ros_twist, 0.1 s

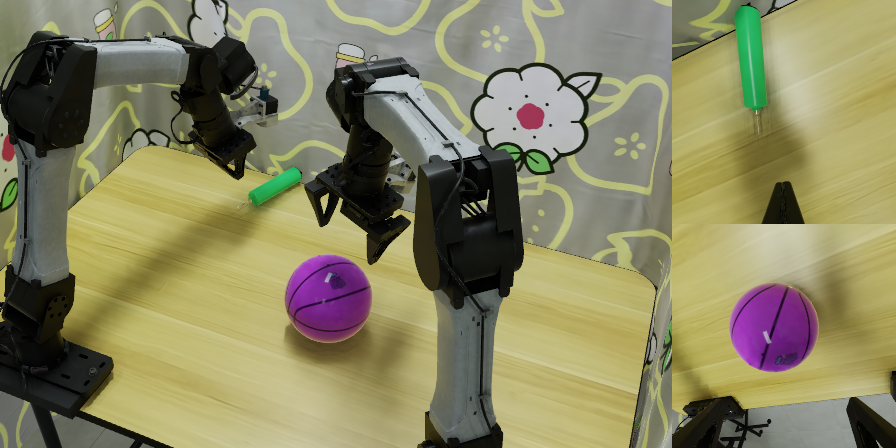R 229 -68 202, -3 16 -99, -36 -92 -14, 91. L 405 209 116, 25 -14 -96, -41 -91 3, 2. Camera -552 -379 907, 72 30 -63, 40 -92 1

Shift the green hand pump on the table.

right_twist: {linear: {x: 0.000, y: 0.000, z: 0.000}, angular: {x: 0.00, y: 0.00, z: 0.00}}
right_gripper: {position: 0.089}
left_twist: {linear: {x: 0.061, y: 0.020, z: -0.072}, angular: {x: -0.08, y: -0.19, z: 0.09}}
left_gripper: {position: 0.023}
